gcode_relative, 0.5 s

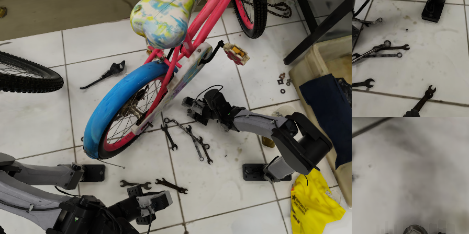R 267 -77 14, 23 63 -74, 94 -34 0, 41. L -47 38 244, 27 -73 -63, -94 -33 -1, 0. Camera 51 1 874, 21 -1 -98, 0 -100 1

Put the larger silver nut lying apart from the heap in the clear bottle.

T1 G91 G1 X0.2 Y-0.1 Z-2.6 A0.0 B0.0 C0.0 S41.7
